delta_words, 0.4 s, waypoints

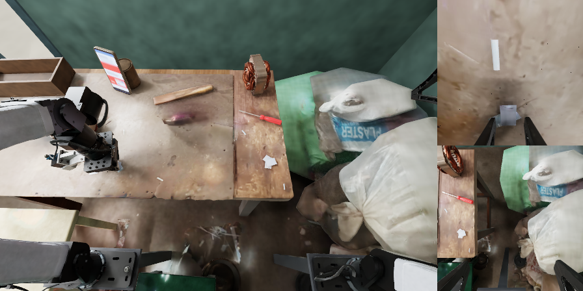R 364 240 214, 1 88 47, 100 1 -3, 95. L -307 524 215, 0 100 2, -21 -2 98, 33. Camera 543, -1 89 46, 100 1 0

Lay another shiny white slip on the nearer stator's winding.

R right 0 L right 1 down 9 near 2 tipnear 1 ccw 1 close 1
